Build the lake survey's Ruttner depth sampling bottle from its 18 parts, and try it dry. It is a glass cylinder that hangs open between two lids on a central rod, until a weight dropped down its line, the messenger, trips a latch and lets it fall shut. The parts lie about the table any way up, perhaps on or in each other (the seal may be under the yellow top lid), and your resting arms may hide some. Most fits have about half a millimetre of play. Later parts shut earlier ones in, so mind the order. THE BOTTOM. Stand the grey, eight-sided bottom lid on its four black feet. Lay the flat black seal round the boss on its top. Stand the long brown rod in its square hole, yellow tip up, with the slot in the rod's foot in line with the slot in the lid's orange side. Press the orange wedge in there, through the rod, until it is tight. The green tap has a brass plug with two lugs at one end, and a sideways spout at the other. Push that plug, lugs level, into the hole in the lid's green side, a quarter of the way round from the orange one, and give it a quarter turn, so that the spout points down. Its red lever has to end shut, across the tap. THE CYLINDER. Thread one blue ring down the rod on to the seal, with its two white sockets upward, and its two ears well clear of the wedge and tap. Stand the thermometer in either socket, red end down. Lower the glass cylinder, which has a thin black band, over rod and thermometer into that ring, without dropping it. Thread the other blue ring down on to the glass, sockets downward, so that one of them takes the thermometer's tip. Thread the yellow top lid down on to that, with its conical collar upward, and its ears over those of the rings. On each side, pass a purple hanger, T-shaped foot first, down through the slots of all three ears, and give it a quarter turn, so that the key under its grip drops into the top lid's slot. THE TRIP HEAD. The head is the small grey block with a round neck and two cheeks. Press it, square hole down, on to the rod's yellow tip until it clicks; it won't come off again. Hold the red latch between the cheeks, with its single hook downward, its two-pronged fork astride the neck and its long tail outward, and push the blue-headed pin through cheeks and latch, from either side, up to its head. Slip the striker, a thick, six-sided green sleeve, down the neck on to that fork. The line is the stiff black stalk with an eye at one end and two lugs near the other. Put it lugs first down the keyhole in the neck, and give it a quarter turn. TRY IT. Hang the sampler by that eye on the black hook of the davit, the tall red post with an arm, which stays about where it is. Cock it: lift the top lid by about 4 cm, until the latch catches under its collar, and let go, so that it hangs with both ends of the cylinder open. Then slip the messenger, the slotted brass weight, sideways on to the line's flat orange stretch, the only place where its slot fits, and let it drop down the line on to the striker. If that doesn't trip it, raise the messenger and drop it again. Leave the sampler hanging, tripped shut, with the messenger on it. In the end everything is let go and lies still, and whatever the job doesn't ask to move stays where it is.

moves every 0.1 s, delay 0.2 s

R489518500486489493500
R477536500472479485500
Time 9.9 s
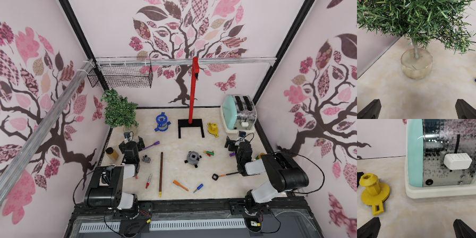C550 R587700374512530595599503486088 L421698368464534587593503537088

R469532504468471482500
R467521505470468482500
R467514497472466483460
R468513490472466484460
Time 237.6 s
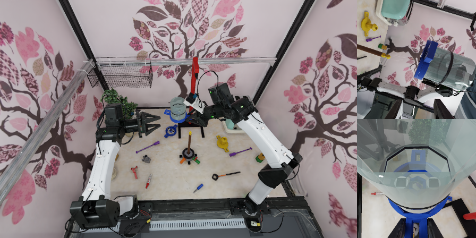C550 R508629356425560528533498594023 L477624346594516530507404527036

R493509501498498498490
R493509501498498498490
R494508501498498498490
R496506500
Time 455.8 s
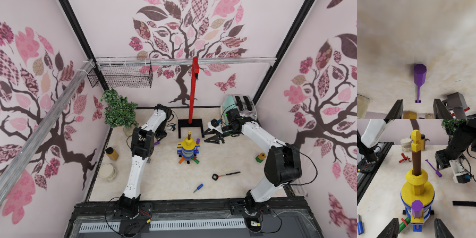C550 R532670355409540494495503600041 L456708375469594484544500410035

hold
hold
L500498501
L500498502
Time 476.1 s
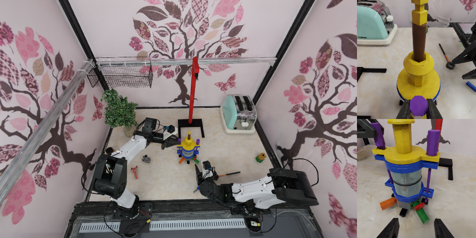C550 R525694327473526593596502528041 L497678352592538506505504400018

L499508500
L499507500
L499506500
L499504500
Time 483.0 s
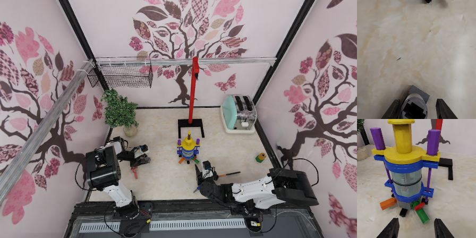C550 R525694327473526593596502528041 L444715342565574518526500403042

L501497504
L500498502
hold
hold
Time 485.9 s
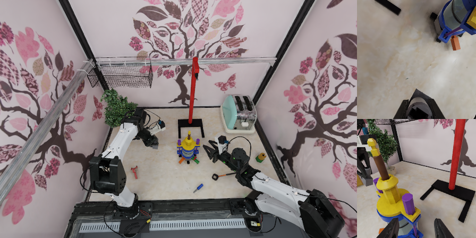C550 R535672348433514573575512565041 L464681352536592513555490417022

R502472503512494501500 L522436501514457516490
R499479500509495500500 L526436505520457510490
R497484499506496500500 L534443508523460501490
R498485500506497501500 L542445512525463494490
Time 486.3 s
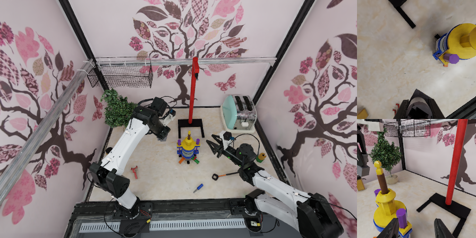C550 R538665351429505571571506571041 L478656350516594531579507438022

R499485501505498501500 L547457515524468488490
R499486502505498501500 L550465519522473485490
R500487502504499501500 L541484518517478487490
R499492501503499501500 L535495519514482488490
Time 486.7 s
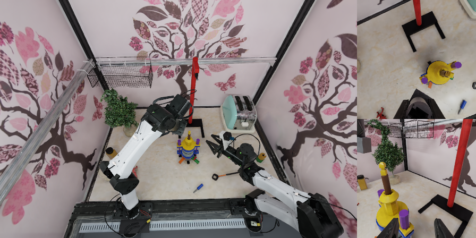C550 R537664351428504569569504572041 L496638348513583554592510463022

R500498500 L527502517511487491490
L525502518511490492490
R500502501 L520503517509493494490
R500503501 L515506515508494496490
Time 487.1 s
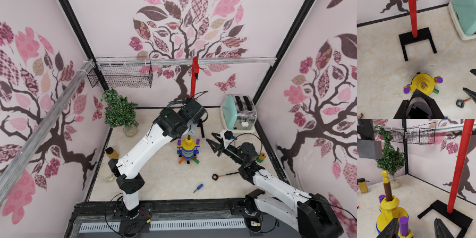C550 R537661351427500568568502573041 L507637349513577562597504475022

R500503501 L508508514507495498490
L504507512506496499490
L502498510507497498490
L502493509507497497490
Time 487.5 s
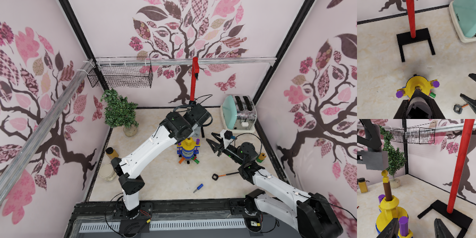C550 R537661351427500568568502573041 L510642350512577563597503478022

L502493510507497497490
L503493510507497497490
L503493510506497498490
L503492510506498498490
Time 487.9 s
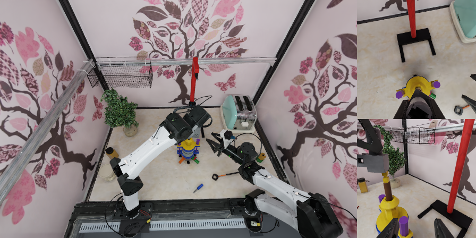C550 R537661351427500568568502573041 L510643350512576564598503479022

L502493509505498498490
L502495507504499499490
L501497505
L500500502
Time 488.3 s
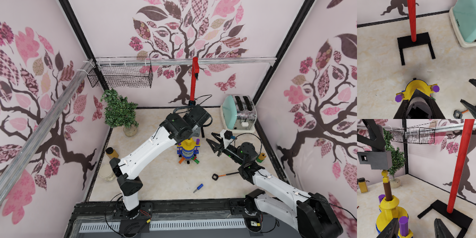C550 R537661351427500568568502573041 L511642351512573567598502480022

hold
hold
L500502500
L500502500
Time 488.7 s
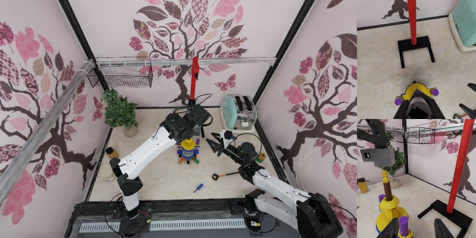C550 R537661351427500568568502573041 L511641352512572568598502481022

L500502500
L500502500
L500502500
L500502500
L500502499
L500502499
L500502499
L500502500
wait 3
L501504499500500499490
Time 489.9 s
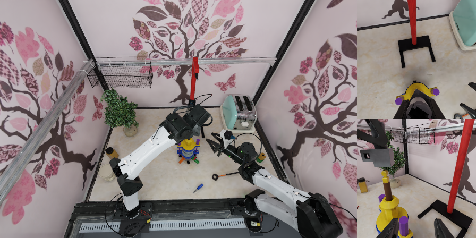C550 R537661351427500568568502573041 L511641352512572568598502481022

L501506498500501498490
L501508498
L501501498501501496490
L500495498502500494490
L500494498503500494490
L500493498503500495490
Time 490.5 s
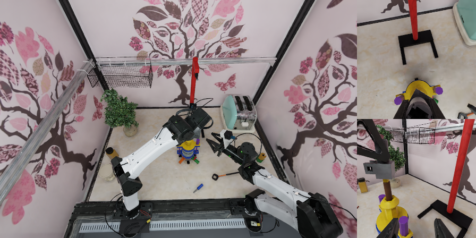C550 R537661351427500568568502573041 L511647352509575566598505480022

L500494499503500495490
L500497499502500496490
L500497498502500496490
L500497498501500497490
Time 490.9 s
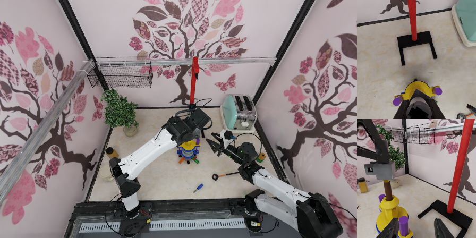C550 R537661351427500568568502573041 L511647352511573567598503480022

L500497498501500497490
L500496498
L500496498
L500496498
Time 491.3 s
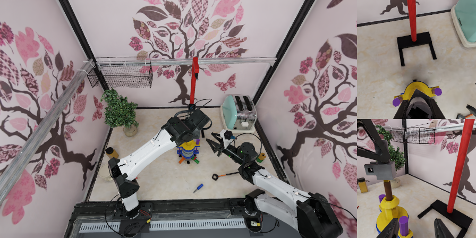C550 R537661351427500568568502573041 L511647352511573567598503480022

L500496498
L500497499
L500497499
L500497499
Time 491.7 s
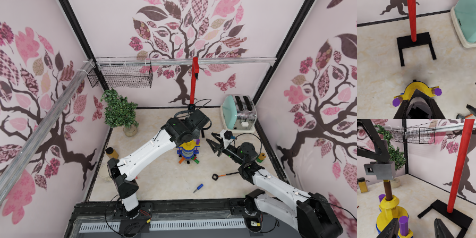C550 R537661351427501568568502573041 L511647352512573568598502480022

L500497499
L500498500
hold
hold
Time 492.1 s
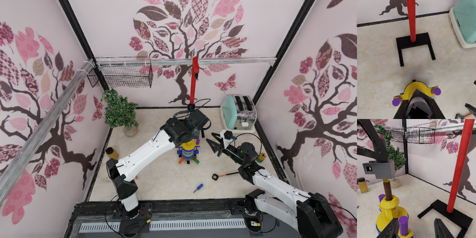C550 R537661351427501568568502573041 L511647352513572568598501480022

hold
L500506501
L499513501
L498518499498500502490
L497520497495500505490
L497522496493500506490
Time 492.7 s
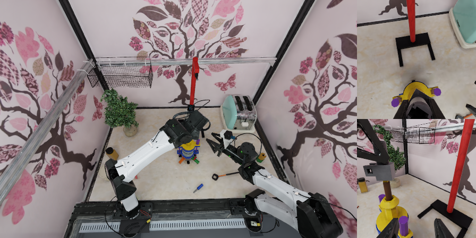C550 R537661351427501568568502573041 L511648352514572568598501480022

L496525494492501508490
L495530493490501510490
L494534491489502511490
L494534491489501511490
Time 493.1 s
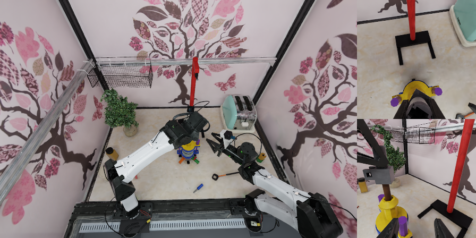C550 R537661351427501568568502573041 L511649351514573567598500480022

L494534492489501511490
L494533492489501511490
L494533492489501511490
L495526494491501509490
L496519497494500507490
L497513499496500505490
L498507501498499503490
L499504501499499502490
L500500502500499501490
L500500502
L500500502
L500500502
L500500502
L500500502
L499500502
L499500502
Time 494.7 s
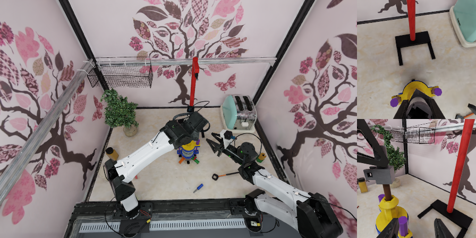C550 R537661351427501568568502573041 L511649352514572568598500480022

L499500502
L499500502
hold
hold
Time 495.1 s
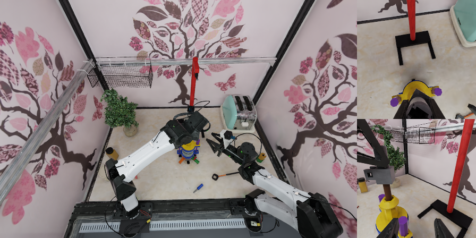C550 R537661351427501568568502573041 L511649352513573567598500480022

hold
R493523490497491486500 L500500501501500500526
R486547481494483472500 L500500501501500500526
R485554473494476465500 L500500501501500500521
R487548468495472465500
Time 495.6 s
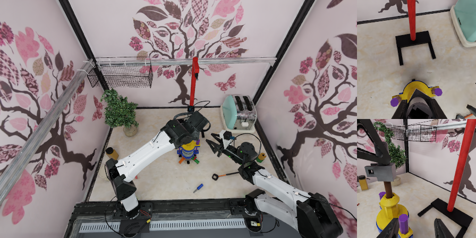C550 R536667349424509564564498577041 L511650352513573567598501481046

R490542462498470467488
R493542457499469469488
R496544451499467470493 L495494492499499502500
R498543449499466471500 L490487484497499504500
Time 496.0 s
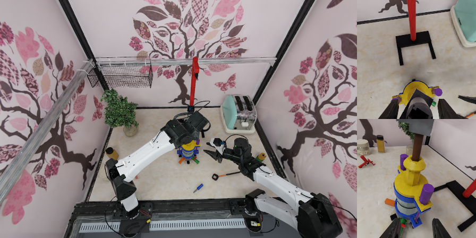C550 R534678342418534546543483589034 L511650352513573568598501481046

R499538447499463472500 L487478478497498502500
R501535447499462474500 L486473475
R503530449497461476500 L476478471499498500500
R505526450495460478500 L467482468499497499500
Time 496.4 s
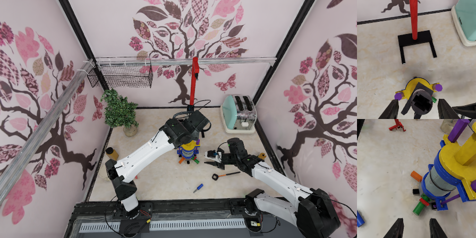C550 R534690331422558521508476597030 L510645349511573567598502481046

R504524456493461481500 L450493465497498500480
R502523461492463483500 L438501463495499501480
R500527464490469486500 L430518474492498503489
R498528467489475488500 L430530487489497505500
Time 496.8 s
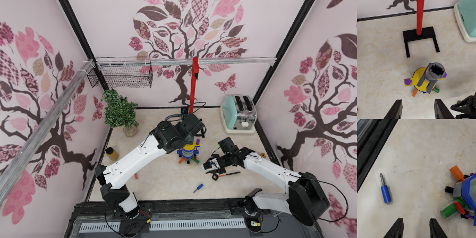C550 R534699321434575492468481593030 L501642340510574566598502483032

R500524470489482491500 L431540492487494505500
R501518475490487493500 L437544491486493504500
R502508483494492496500 L441542483487492500500
R502501488495495497500 L443538479489490497500
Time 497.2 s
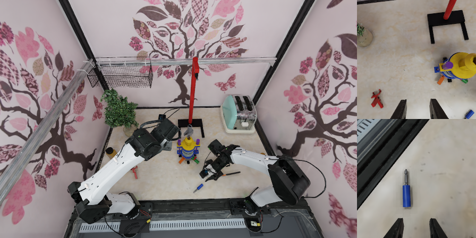C550 R533709313447580471445494583030 L475652336498581558599507493027

R502497490496497498500 L448539475491489494500
R502497491496498498500 L453541475493489492500
R502497491496498498500 L458547476493488491500
R502497491496498498500 L462551478494487490500
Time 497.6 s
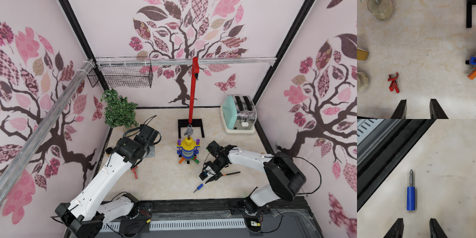C550 R532711312449580468442496581030 L451669328488588546599508512027

R502497492496498498500 L467553482496487491500
R502498494497499498500 L471554486498488491500
R502499495497500499500 L483546493500493493500
R501500497 L492538499501497494500
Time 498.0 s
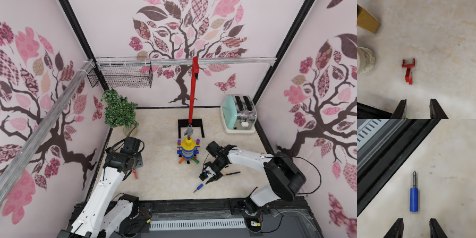C550 R533710310451580466441498580030 L438685321484592536595505530027

L501527503501501496500
L502523503500501496500
L503512503501501497500
L504505503501502497500
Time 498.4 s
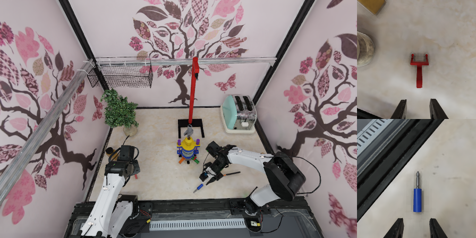C550 R533710309452580464440500580030 L433699318484593532593503537027

L505500503502502497500
L505500502501502497500
L505500501501502497500
L504500500500502497500
